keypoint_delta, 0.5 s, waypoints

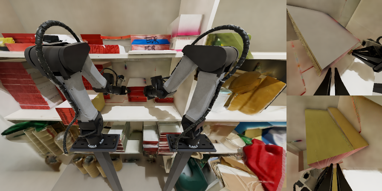R 8 309 596, -50 41 76, 19 91 -36, 10. L -114 300 597, 68 40 62, 74 -32 -59, 9. Camera 413, 0 49 87, 100 0 0

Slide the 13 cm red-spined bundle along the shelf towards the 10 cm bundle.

R496506471477505481478497485 L430464468490503512480498517
